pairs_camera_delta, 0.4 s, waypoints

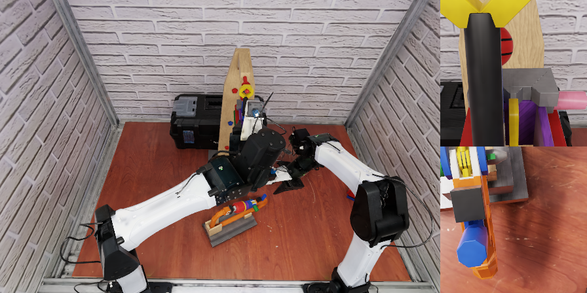R 192 145 868, -53 62 58, -32 -78 54, 35. L 74 -58 652, 1 -67 74, 100 2 0, 42. Camera 887, 1 -63 -78

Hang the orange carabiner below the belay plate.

R: position x=-3 y=+14 z=-4 rotation rx=-3.8 ry=-3.8 rz=-7.6 grip=+1 | L: position x=+0 y=+0 z=+0 grip=-42
